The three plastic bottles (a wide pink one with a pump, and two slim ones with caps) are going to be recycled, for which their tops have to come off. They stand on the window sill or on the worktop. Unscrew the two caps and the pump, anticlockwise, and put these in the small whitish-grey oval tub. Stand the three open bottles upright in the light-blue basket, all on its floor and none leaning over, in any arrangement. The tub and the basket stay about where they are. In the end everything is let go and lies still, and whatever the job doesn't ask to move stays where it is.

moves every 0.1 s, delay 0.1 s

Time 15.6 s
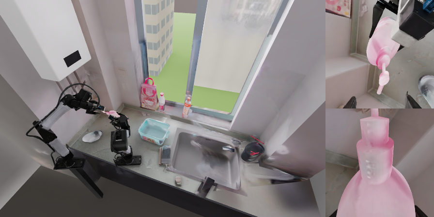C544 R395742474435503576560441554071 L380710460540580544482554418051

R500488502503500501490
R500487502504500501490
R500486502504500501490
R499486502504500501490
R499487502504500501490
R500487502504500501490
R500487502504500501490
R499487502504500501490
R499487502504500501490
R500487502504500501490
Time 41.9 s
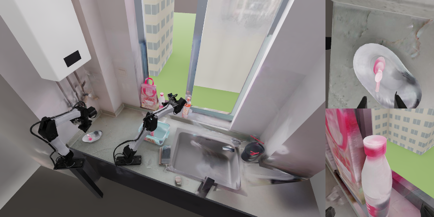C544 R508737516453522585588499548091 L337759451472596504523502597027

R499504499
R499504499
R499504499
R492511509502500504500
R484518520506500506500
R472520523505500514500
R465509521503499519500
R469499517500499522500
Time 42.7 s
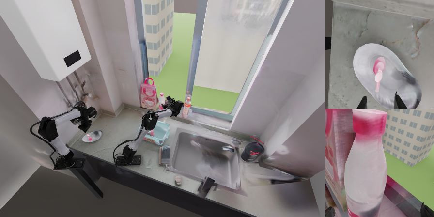C544 R506748525454512588587484547091 L337759451472596504523502597027

R476496514498499521500
R485498510495500519500
R491507507491500516500
R496514505491501513500
R499513504494502508500
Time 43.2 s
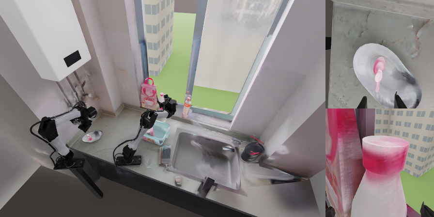C544 R498745532451501587587493549091 L337759451472596504523502597027

R500509503496502506500
R500506502497502504500
R501507501497502504500
R501507501497502503500
R501507501497502503500
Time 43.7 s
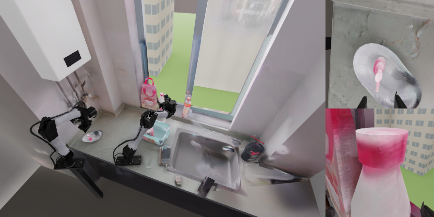C544 R497746532450501587587498550091 L337759451472596504523502597027

R501507501497502503500
R501507501497502503500
R501507501497502503500
R501507501497502503500
R501507501497502503500
R501506501498502502500
R500506500
R500505500
R500504499
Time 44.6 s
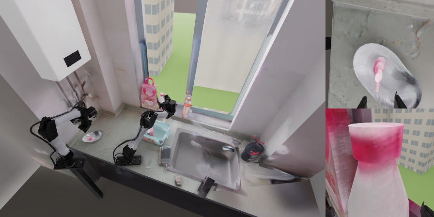C544 R498747532452502588588500548091 L337759451472596504523502597027

R500502499
R500502499
hold
R500502499
hold
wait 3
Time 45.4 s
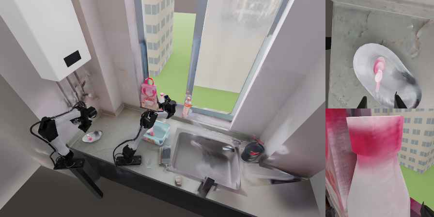C544 R497748532452502588588501548091 L337759451472596504523502597027

hold
R500499500500500500460
R500499500500500500460
R500499500500500500460
R500499500500500500460
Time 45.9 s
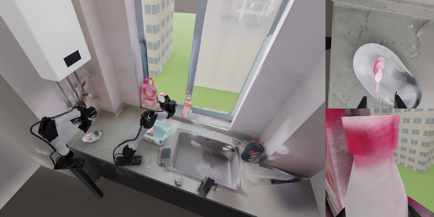C544 R498748532453502588588501547059 L337759451472596504523502597027

R500499500500499500460
R500499500500499500460
R500491501502499498490
R500482502504499497490
R500466502505499496490
R501451502506499495490
R500431501506499494490
R498413500508499493490
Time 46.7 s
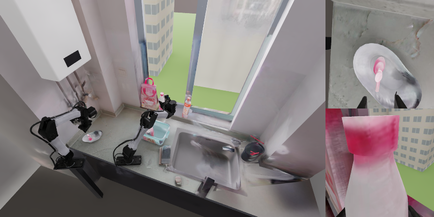C544 R498747533453504588588505547059 L337759451472596504523502597027

R499391488514500485490 L507495493501507501529
R500371477520502478490 L513490486503514502529
R501363456527505466490 L520483480505525504514
R502364439531507456490 L520481478506532506500
R490382431528512454490 L519482483505539509500
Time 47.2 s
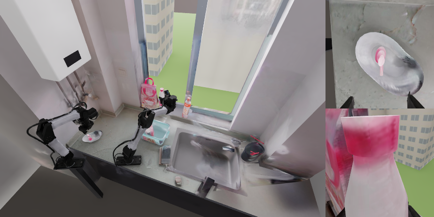C544 R498729529456504590590496544059 L344754446474596513539498592056

R476403435524515455490 L517483490505542510500
R451429458513514467490 L517483503504544512500
R432444479505513477490 L518482513504546513500
R421459491499511485490 L520479521503548513500
R420466494497511490490 L522479524502549514500
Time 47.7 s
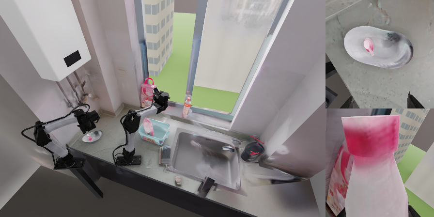C544 R483709512472509596588464529059 L354746443479592532581498559056

R428475487494512493490 L524480524501550514500
R436482482492514495490 L525483522499551515500
R440490477493512495490 L525485519498552516500
R443495476495509495490 L526485518498552516500
R445502479500503495490 L527485516498552515500
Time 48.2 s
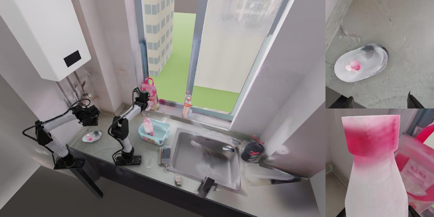C544 R449716508479533592590470531059 L363736450491590543600509503056

R445508482504498496490 L527485516498553515500
R445512486510491497490 L527485515499553514500
R443514488514486499490 L526485515500552514500
R445511485518481500490 L525486515502551513500
R446508480519478501490 L525486515504551513500
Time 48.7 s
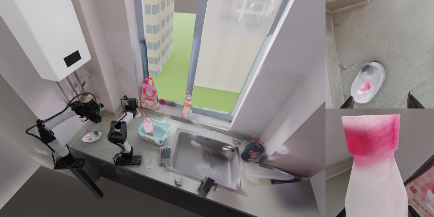C544 R424734503470534589585467541059 L373727453506589545580522445056

R449505473520475502490 L525487515506551513500
R451505469520473501490 L526487516507551513500
R456506464519472500490 L526490516508549513500
R459507461518473499490 L526493517510547512500
R466502461517475498490 L524498517509542511500
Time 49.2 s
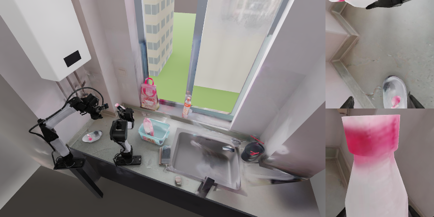C544 R407745492445513583573460555059 L380719458521586546532538413056

R470498462516478498490 L522503517509537510500
R477493468515481498490 L521511517507529508500
R481492472514484498490 L519518517505522506500
R488489483511489498490 L513519512501514505500
R492487490509492498490 L506521507498508505500
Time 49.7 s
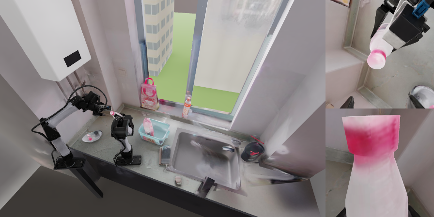C544 R398750479429504570561454565059 L387717463532582547496551414056

R494484496509495498490 L504519504497505504500
R496483499509496498490 L503518504497503503500
R497483499509497498490 L503518504496502502500
R497483500509497498490 L503517504496502502500
R497483500509498498490 L503516504496501502500
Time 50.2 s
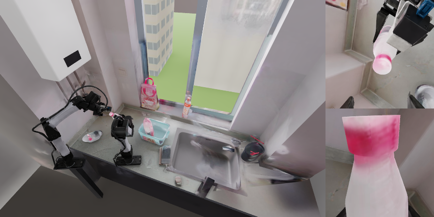C544 R397751477426504567558454567059 L387718463533582546491551415056

R497483500509498498490 L503516505496501502500
R497483500509498498490 L503516505496501502500
R498483500509498498490 L503516505497501502500
R498483500509498498490 L503515504497501501500
R498483500508498498490 L503515504497501501500
R498483500508498499490 L503515504497501501500
R498483500508498499490 L503515504497501501500
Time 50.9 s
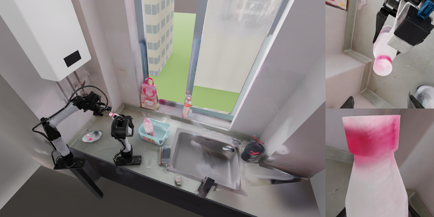C544 R397751477426505567558453567059 L387718463532583546491551415056

R498482500509498499490 L503515504497501501500
R498482500509498499490 L503515504497501502500
R498482500508498499490 L502514504497501502500
R498483500508498499490 L502514504497501501500
R498483500508498499490 L503514504497501501500
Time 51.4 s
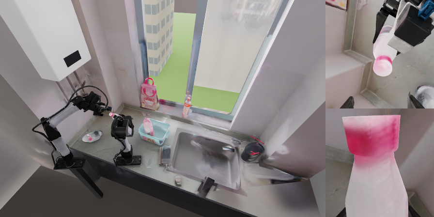C544 R397751477426504567558452566059 L387719464532583546491551415056

R498483500508498499490 L503514504497501501500
R498483500508498499490 L502514504497501501500
R498483500508498499490 L502514503497501501500
R498483500508498499490 L502514504497501501500
R498483500508498499490 L503514504497501501500
R498484500507498499490 L503513504497501501500
R499486501506499500490 L503513504497501501500
R499489502505499500490 L503513504497501501500
R500492503503500500490 L503513504497501501500
R500494503 L503513504497501501500
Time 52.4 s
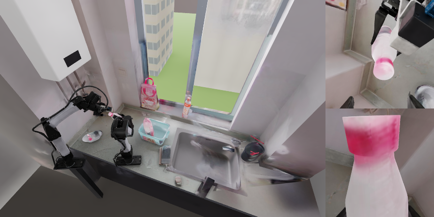C544 R397748477425501566556449565059 L387719464532583546491551414056

R500494503 L503513503497501501500
R500494504 L502511502497501502500
R500494504 L501506501
R500494503 L500503501
R500494503
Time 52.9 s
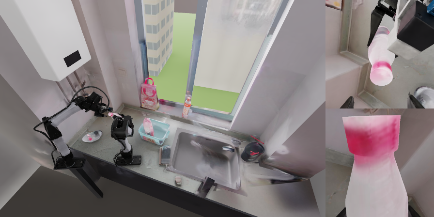C544 R397748477425501566556449565059 L388722464532584543489549413056

R500494503
R500494504
R500495504
R500495504 L504509504
R500495504 L508518508499499501500
R501495504 L510525510
R501495504 L509529511
R501495504 L506523509
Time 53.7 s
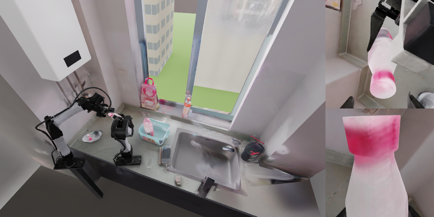C544 R396748477425501566556449565059 L391727467532584543489548413056

R501495504 L504518507
R501495504 L502512505
R501495504 L502509503
R501495503 L501506502
R500497502 L501504501
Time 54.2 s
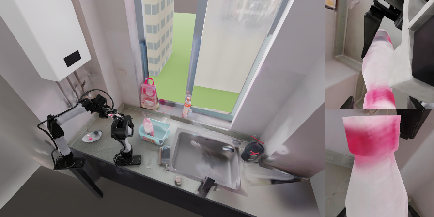C544 R396747477425501566556448565059 L392732469531585543489548413056

R500498501 L500503501500499500460
L500503501500499500460
R501499501 L500504501500499500466
R501498501 L500504500499499500470
R501498501 L500504500499499501469
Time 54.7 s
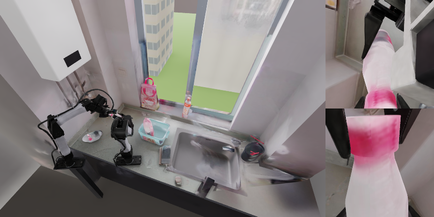C544 R396747477424501565556448565058 L392732470531585543489548413032

R501498501 L500504499499500500470
R501498501 L499503500492479490490
R501498502 L497503501484459479490
R501498501 L497502500478442470490
R501498501 L497501500474433465490
R501498501 L497501500473428463490
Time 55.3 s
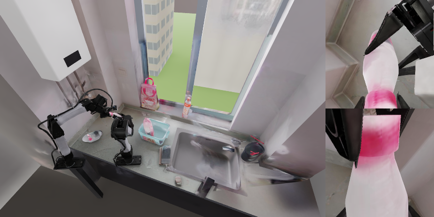C544 R396747477424501565555447565058 L393732470532585543527535411032

R501498501 L497500500472427462490
R501497501 L497499499472426462490
R501497501 L497498499472426462490
R501497501 L497497499472425462490
R501496501 L497496498472425462490
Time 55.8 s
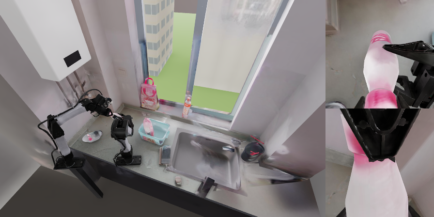C544 R396748477425502566555448565058 L394731471532584543592484464031

R500496501 L497496497471425462490
R500496500 L496496496471425462490
R499496500 L496494496472425462490
R499497500 L496491495472425462490
R500497500 L494485493480446472490
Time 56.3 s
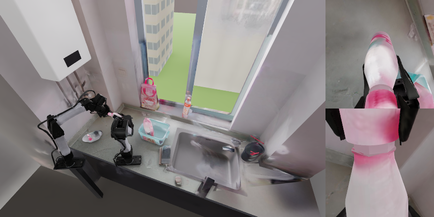C544 R397748477425501566556447564058 L393729472531585544566448554031

R500497500 L493480490488466482490
R501498501 L491473488495482490490
R502499502 L489467486499490494490
R502500503 L491471489501494496490
R502500503 L494476494503496496490
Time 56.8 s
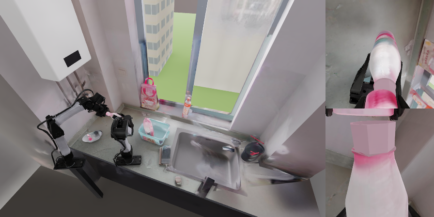C544 R396747476423500564554447565058 L389726469529587539533452581032

R502501503 L498479497504497496490
R502501503 L497481497504498497490
R502502502 L497481497504498497490
R502502502 L498481497504498497490
R502502502 L498481497504498497490
R502502502 L498481497504498497490
R502502502 L498481497504498497490
R502502502 L498482497504498497490
R502502502 L498482497504498497490
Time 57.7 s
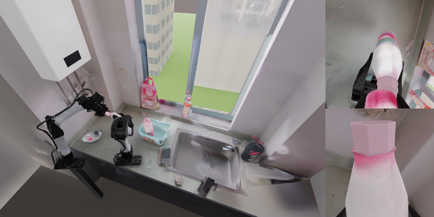C544 R396746477424500565555446564058 L389725469529587539532453582032

R502503502 L498482497504498497490
R502503502 L497482497504498497490
R501503502 L498482497504498497490
R501503501 L498482497504498497490
R501503501 L498482497504498497490
R501503501 L498482497504499497490
R501503501 L498482497504499497490
R501503501 L498484497504499498490
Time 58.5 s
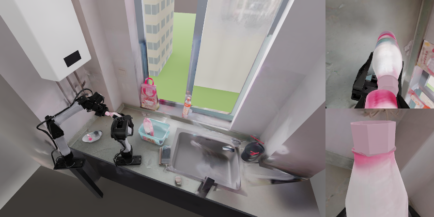C544 R396746477424500565555447564058 L389724469529587540531452582032

R501503501 L498486497504499498490
R501502501 L498486497504499498490
R501503501 L497487497503499498490
R501502501 L497488498503498498490
R501503501 L498489498503499499490
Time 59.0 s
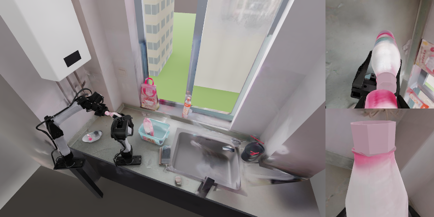C544 R396746477424500565555447564058 L389723469530587540531451582031

R501503501 L498489498503499499490
R513496503499503501490 L494484494504504502490
R524489505498505502490 L490480490505509504490
R541477506498509504490 L487483491508519509490
R551467505500511506490 L486488492510527512490
R559460503500512507490 L485497494511534516490
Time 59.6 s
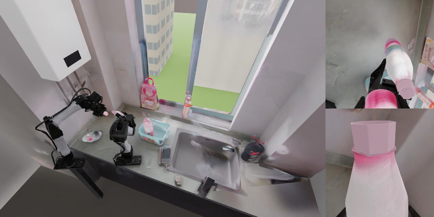C544 R406742479431499572563450559058 L386722466528588539542453577031

R561460500498512508490 L483505495510539518490
R562459498497513508490 L483514494509542520490
R561457496497513509490 L483518494508544521490
R561455495497513509490 L484520493508546520490
R561455495496513510490 L484519493508546519490
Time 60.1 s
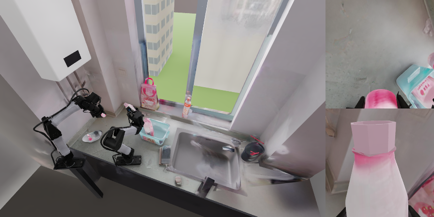C544 R434724481451494587580457542058 L382726464526590534580460544031

R562459492495514511490 L484519493509547518490
R564462489495515512490 L486518495509548516490
R567470483493517514490 L485518495509548516490
R569477479492518516490 L485518495508548515490
R566487474491517518490 L485518493508548514490
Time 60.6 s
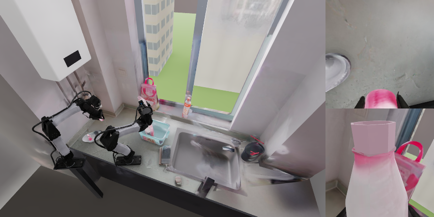C544 R462708477477495597594472521058 L376737462522594525598480491031

R563493472492516518490 L485517493508549513490
R554501474493513518490 L484517493508549513490
R546507476494511518490 L484517493507549513490
R534509480495508516490 L484518493507549513490
R526508483496506513490 L483518494507549513490
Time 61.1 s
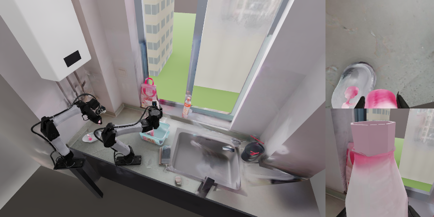C544 R486704466503502600600494497058 L369746458518597518579497438031

R515506491498502508490 L481517494507548514490
R507504496499499505490 L480516495507548515490
R503505499499498505490 L479516497507548516490
R502505500499498504490 L478516499507548516490
R502505500499498504490 L478516499507547516490
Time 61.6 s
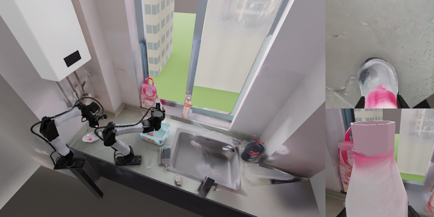C544 R491704463508504600600500492058 L362755454511599512531508405031

R502505500499498504490 L478515499507547515490
R502505500499498504490 L479513498506546515490
R502505500499498504490 L480512498504545514490
R503505500499498504490 L482511499503540513490
R503505500499498504490 L484510499503535511490
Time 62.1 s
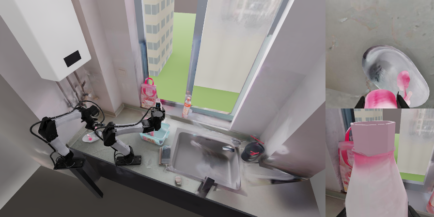C544 R491704463508504600600500492058 L354762453501599513475513404031

R502505500499498504490 L486507499503528509490
R502506500499498504490 L488504499503523508490
R502506500499498504490 L491501500502515505490
R502506500500498504490 L494500500502509503490
R502506500500498503490 L495500500502505502490
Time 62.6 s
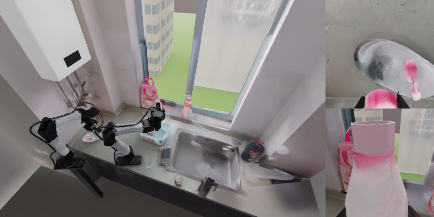C544 R491704463508504600600500492058 L351765453497599514446510416031

R502506500499498504490 L496500499502503502490
R502508499499498505490 L496499499
R502508500499498504490 L496499499
R502507500499498504490 L496499499
R502507500499498504490 L497499499
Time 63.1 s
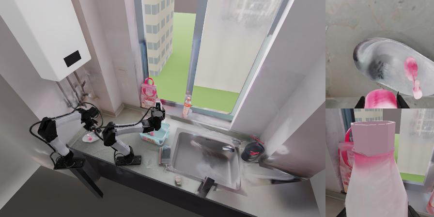C544 R491703463508504600600500492058 L350765453497599514444510418031

R502507500499498504490 L497499499
R502507500499498504490 L497499499
R502507500499498504490 L497499499
R502506499499498503490 L497499499
R501503499 L498499499
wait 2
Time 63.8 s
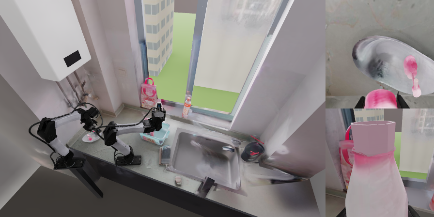C544 R492705463506505600600504493058 L350765453496599515444510418031

hold
hold
hold
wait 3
R500511500 L502515501497508501490
R500523501 L504529502494516502490
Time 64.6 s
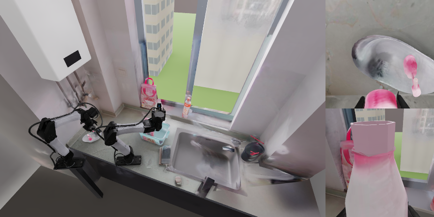C544 R491705463506505600600503494058 L350765453496599516443511419031

R500544501 L503542500492517503490
R499567500498500505490 L501550497491514504490
R498581500497500508490 L499546495491509503490
R497582500497500507490 L499539495493505501490
R496577499498500506490 L500529495495502500490
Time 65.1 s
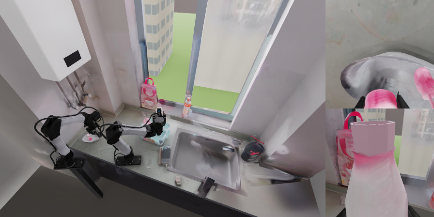C544 R493720463505503600600498495058 L350779455495599514430507429031

R494574498498500506490 L499523494495500500490
R493567498497500508490 L499516495495500500490
R491560497497501508490 L499512496495500500490
R491547497497501507490 L500510496495500500514
R490540497497501507490 L500509497495499500509
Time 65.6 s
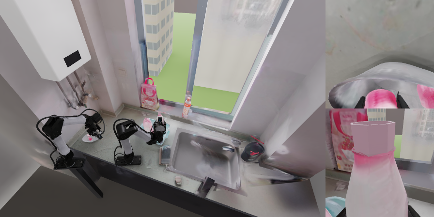C544 R493743463505503600600500495058 L350783455495599514429506430032

R490532497498501506490 L500509497495499500507
R490529497498501505490 L500509497495499500500
R490524496498501506490 L500496497496499500500
R489519496497501506490 L500483497496499500500
R489515496498501505490 L502465500497499499500
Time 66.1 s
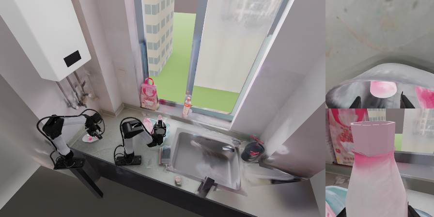C544 R493751463505504600600501495058 L349783453494599511429503430040

R490513496498501505490 L506450508501499497500
R490512497498501504490 L508447511503499495500
R490512497498501504490 L507452509503499495500
R490512497498501504490 L506471506501499496500
R490512497498501504490 L505485505501499497500
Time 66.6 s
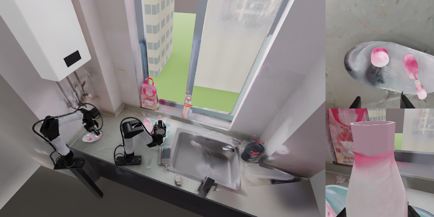C544 R493751463505504600600502495058 L349767453493599510429502430040

R490512497498501504490 L504493504
R490512497498501504490 L503494503
R493509497499501503490 L503494503
R496504498 L503494503
R497504499 L503494503
